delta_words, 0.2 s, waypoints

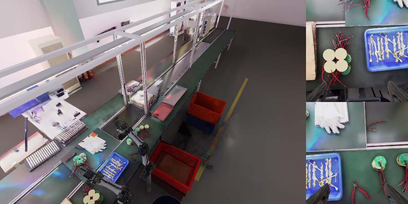R -356 1421 961, -47 85 25, 57 8 82, 84. L -524 1395 485, -37 89 28, 57 -2 82, 93. Camera 1705, 0 68 74, 100 0 0

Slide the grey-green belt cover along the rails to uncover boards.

R left 69 down 5 away 55 tipaway 2 tipleft 10 close 6
